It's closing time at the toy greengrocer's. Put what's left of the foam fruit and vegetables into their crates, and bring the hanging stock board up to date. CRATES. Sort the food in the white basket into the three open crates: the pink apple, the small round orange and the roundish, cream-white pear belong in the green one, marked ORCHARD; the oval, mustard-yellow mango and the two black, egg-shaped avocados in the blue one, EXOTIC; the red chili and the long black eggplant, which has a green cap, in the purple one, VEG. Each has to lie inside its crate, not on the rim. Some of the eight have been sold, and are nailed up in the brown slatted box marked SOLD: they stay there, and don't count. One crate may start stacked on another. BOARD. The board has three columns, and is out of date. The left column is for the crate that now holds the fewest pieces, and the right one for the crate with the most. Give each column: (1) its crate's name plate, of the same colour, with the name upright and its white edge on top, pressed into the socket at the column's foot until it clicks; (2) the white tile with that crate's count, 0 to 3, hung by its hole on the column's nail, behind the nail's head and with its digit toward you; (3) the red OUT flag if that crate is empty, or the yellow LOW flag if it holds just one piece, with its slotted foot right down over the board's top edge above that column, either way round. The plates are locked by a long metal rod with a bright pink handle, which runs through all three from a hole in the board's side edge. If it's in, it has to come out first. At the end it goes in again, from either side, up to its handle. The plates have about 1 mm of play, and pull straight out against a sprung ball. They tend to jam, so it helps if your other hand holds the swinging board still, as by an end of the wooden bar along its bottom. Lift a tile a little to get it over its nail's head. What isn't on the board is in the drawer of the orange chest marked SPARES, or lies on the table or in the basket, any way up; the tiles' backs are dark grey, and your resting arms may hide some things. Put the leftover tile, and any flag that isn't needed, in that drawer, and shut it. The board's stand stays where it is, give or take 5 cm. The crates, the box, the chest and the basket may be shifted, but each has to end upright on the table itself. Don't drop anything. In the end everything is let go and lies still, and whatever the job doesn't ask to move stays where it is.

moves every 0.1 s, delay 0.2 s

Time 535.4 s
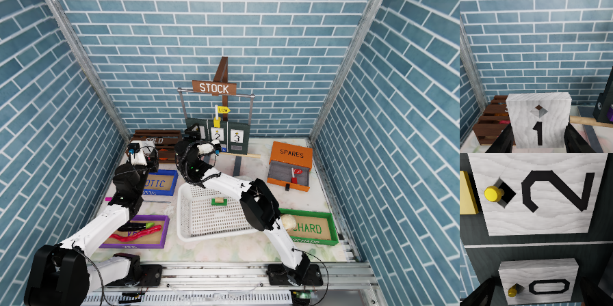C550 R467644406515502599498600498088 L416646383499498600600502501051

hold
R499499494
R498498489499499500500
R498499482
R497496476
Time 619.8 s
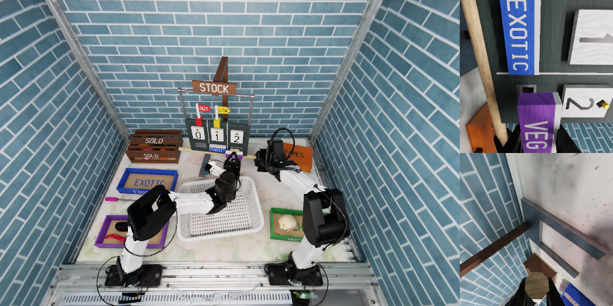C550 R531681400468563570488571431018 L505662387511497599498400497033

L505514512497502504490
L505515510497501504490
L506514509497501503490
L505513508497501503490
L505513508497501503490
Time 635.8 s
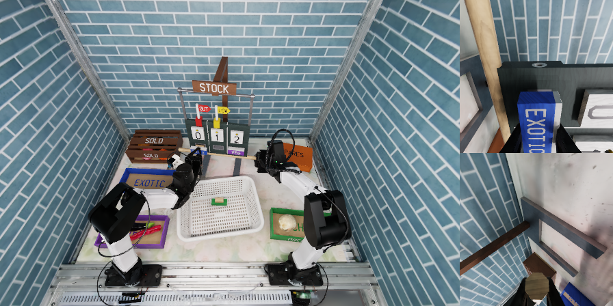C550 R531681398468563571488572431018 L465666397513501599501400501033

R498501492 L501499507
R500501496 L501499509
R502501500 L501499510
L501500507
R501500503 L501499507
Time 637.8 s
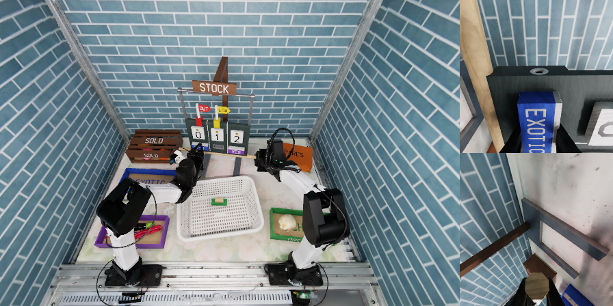C550 R531681400468563571489572431018 L466666403512500599501400499033

R499499500500500501540 L500499501500500500514
R499498500500500502540 L500500500500500500513
R496487507506501503512 L500504498
R495484509507501504507 L500505497
R495484509508501504500 L499505497
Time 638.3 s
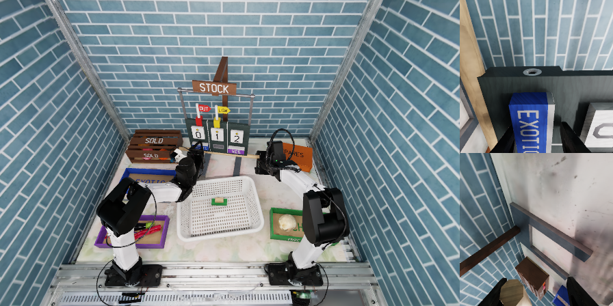C550 R532685397470569565491566426063 L466664404512499599501400498045

R496484509507501503500 L499505497
R496486508507500503500 L499505498
R497487506505500502500 L499505498
R502483497504500502500 L499505487
R506479486 L499504477
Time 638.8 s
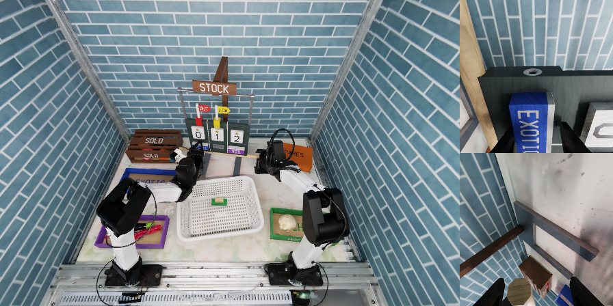C550 R532683399469566568489569428067 L466665404512499599501400498045

R510474478 L497501469
R512472473 L497493466
R507485472498498494500 L486492474
R500501470495496489500 L474489485502498498500
R495512470494495484500 L467487492503498497500
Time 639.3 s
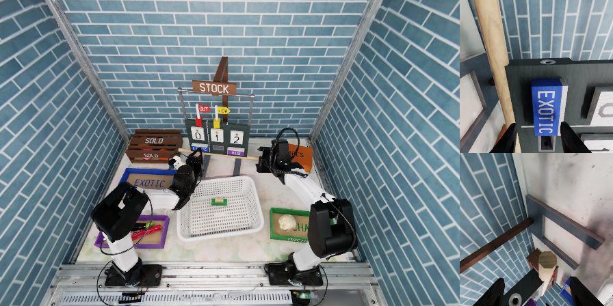C550 R533673395467561572487573433067 L465669395514502599503400502046

R493516469493494482500 L462486496503498497500
R491513471495493481500 L460488497503498498500
R490511474497492481500 L460489498503498498500
R489511475497492480500 L458489499503498498500
R494511480497494484500 L471490499502499498500
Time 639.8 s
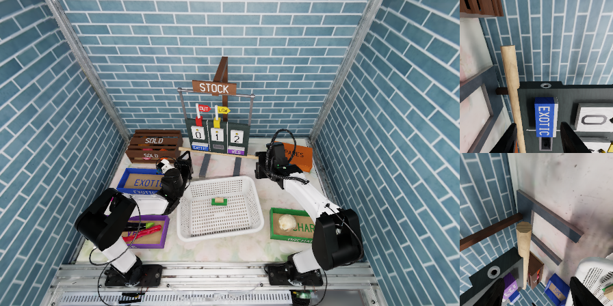C550 R529673386470567568502572430067 L451668392509502600503400502046

R496511482497494484500 L471490499503498498500
R496510482498494483500 L469490499503498498500
R492510480499492482500 L459493500502496499500
R494508482499493484500 L465491500502496499500
R492510480499491481500 L469489499503497498500
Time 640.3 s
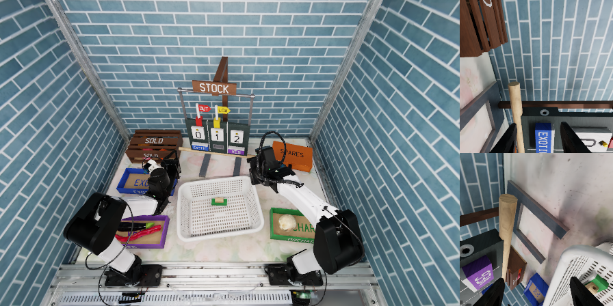C550 R522676380474572564520569431067 L436668393503502600503400502046

R489513477499489478500 L471491498502497499500
R484515474499486475500 L477494498502498499500
R485517474500486473500 L488493498
R488520476500486472500 L499493497
R490522477500486471500 L501493497
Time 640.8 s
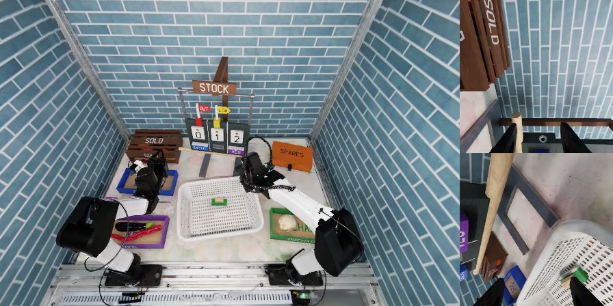C550 R513678372477575562543565437067 L423667393496502600502400502046

R491523478501486470500 L501493497
R491521479501486470500 L500492497
R491519480503486470500 L500492498
R492518481503486470500 L500494499
R491515483505485471500 L500497500
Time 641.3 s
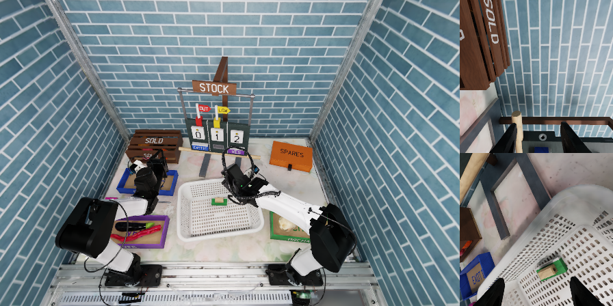C550 R503684363485578560570551451067 L423667393497501600502400501046

R491513484505485471500
R491512485507485471500
R490511486507485471500
R490512487508485472500
R489512489509485472500
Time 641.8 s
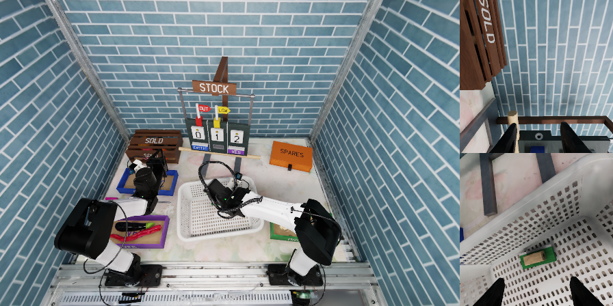C550 R494690354493578562590531471067 L423666393498500600502400500046

R492514491508486474500
R494514494507489477500
R497512498506491481500
R499507501506494485500
R502505505505497489500
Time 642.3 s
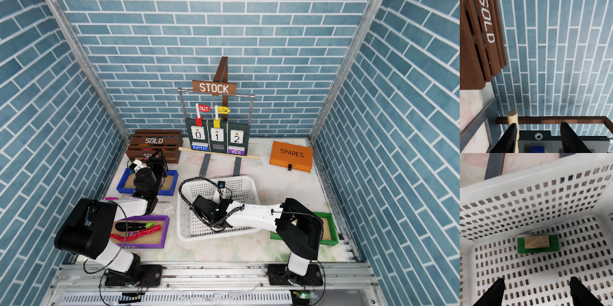C550 R487697348499576565599509491067 L423666393498500600501400500046

R504504509505499491500
R506505510504500492500
R507506511503500492500
R508507511503501492500
R510509512502501492500
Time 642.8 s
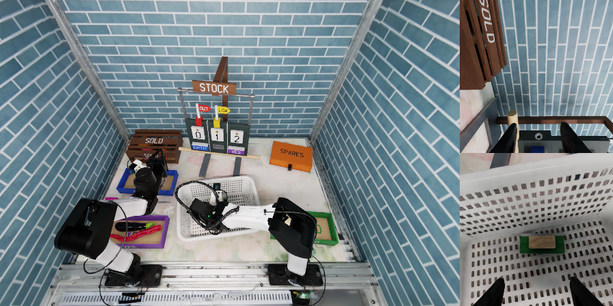C550 R485700348499574568600505496067 L423666393498500600501400500046

R511508511502501492500
R510506508502501493500
R510505505502501493500
R511506503501501492500
R512507502501501492500
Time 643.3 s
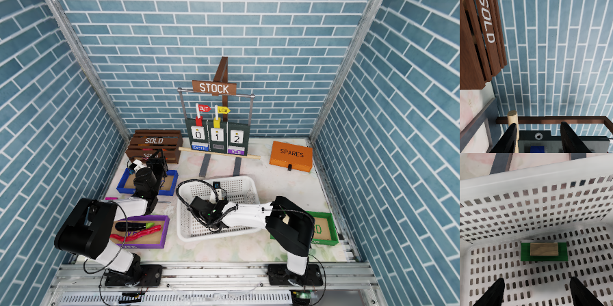C550 R484701351499573568600505496067 L423666393498500600501400500046

R512507502501501491500
R512506502501501492500
R510504501500501493500
R508502500500501496500
R505501500
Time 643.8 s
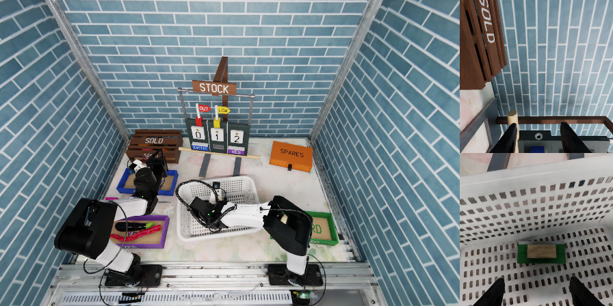C550 R486702352502572569600501496067 L423666393498500600501400500046

hold
hold
hold
hold
hold
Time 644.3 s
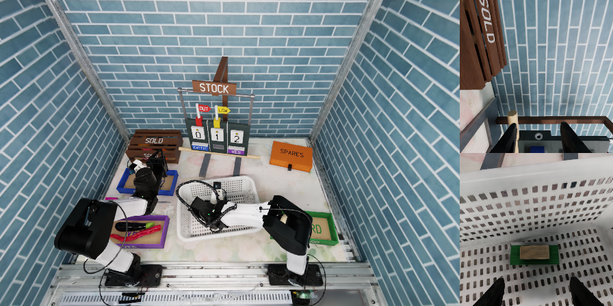C550 R487702352505572569600498495067 L423666393498500600501400500046

R499506506501500501500
R498512511503500502500
R497515514504500503500
R495510512504500503500
R493505511504500504500
R491501512504500504500
R493503511503500504500
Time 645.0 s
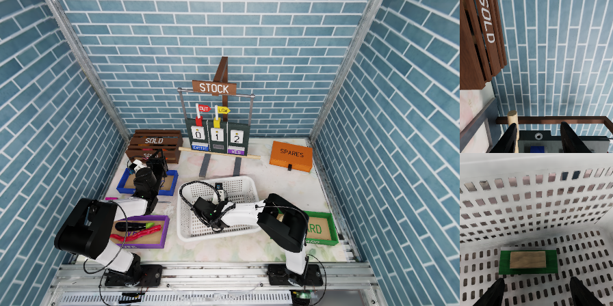C550 R489707355506571570600497495067 L423666393498500600501400500046

R495502508502500503500
R495502508501499503500
R495503508501499503500
R495505508
R494506507
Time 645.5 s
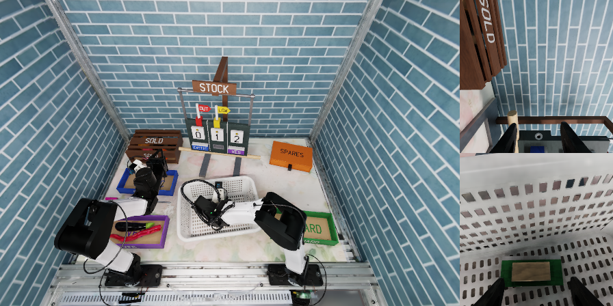C550 R488708358505570571600499494067 L423666393498500600501400500046

R493504504
R493501503500499503500
R493500501500499503500
R493499501500499503500
R493500501500499503500
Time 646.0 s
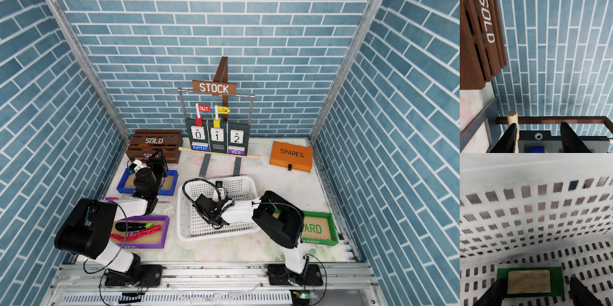C550 R489710359506569572600498494067 L423666393498500600501400500046

R493500501500499503500
R493500501500499503500
R494499501
R495499500
R496499500
R497499500
R498499500
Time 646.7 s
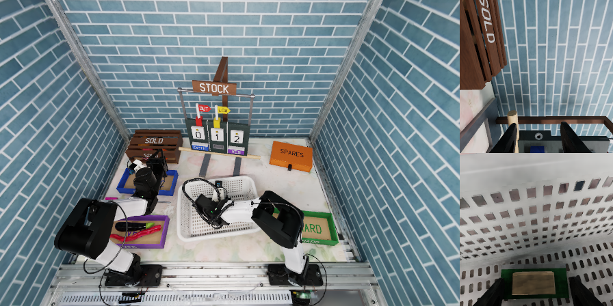C550 R488710360504569572600500494067 L423666393498500600501400500046

hold
hold
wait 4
R499499500500500500460
R500499500500500500460
R500500500500500500460
